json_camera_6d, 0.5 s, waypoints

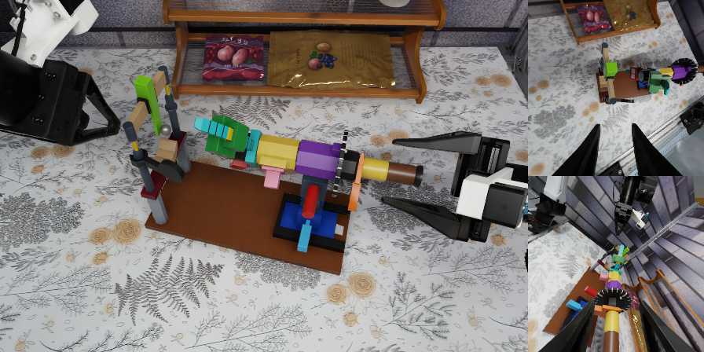R 146 -3 451, -97 -18 19, 15 -97 -17, 60. L -178 -56 439, 38 16 91, 90 18 -40, 44. Camera 590, 1 -59 -81
{"right": {"position": [0.146, -0.003, 0.451], "rotation": [-0.218, 0.135, -0.967, 0.145, -0.975, -0.168], "gripper": 0.060}, "left": {"position": [-0.178, -0.056, 0.439], "rotation": [0.231, -0.970, 0.075, 0.897, 0.182, -0.403], "gripper": 0.044}}

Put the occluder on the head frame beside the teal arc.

{"right": {"position": [0.158, 0.005, 0.476], "rotation": [-0.186, 0.196, -0.963, 0.134, -0.966, -0.223], "gripper": 0.060}, "left": {"position": [-0.178, -0.056, 0.439], "rotation": [0.232, -0.970, 0.073, 0.896, 0.183, -0.404], "gripper": 0.043}}
